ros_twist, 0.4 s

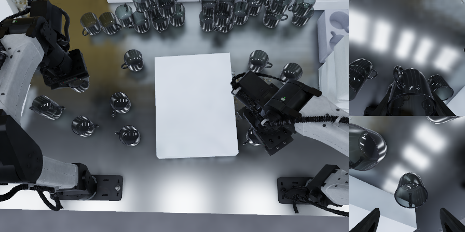R 146 -155 84, 1 1 -100, -83 -56 -1, 82. L 279 328 114, 0 0 -100, 36 -93 0, 52. Camera -15 8 851, 25 7 -96, 2 -100 -7

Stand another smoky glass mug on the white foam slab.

right_twist: {linear: {x: -0.004, y: -0.004, z: -0.023}, angular: {x: 0.01, y: 0.00, z: 0.00}}
right_gripper: {position: 0.082}
left_twist: {linear: {x: 0.009, y: -0.030, z: 0.020}, angular: {x: 0.00, y: 0.00, z: -0.23}}
left_gripper: {position: 0.041}
